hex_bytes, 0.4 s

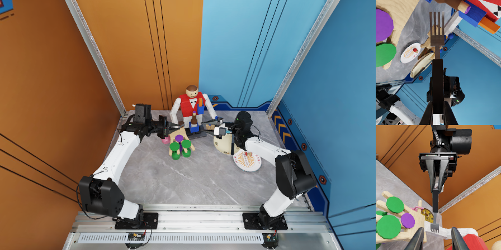R 70 580 475, -100 -3 4, 5 -75 65, 33. L -55 582 477, 84 43 34, 12 -76 64, 13. Camera 885, -1 77 64, 100 1 0

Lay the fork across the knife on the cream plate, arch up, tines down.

7FF80580180C7F77F5A3B74F7FD8427BC7107C5FFF
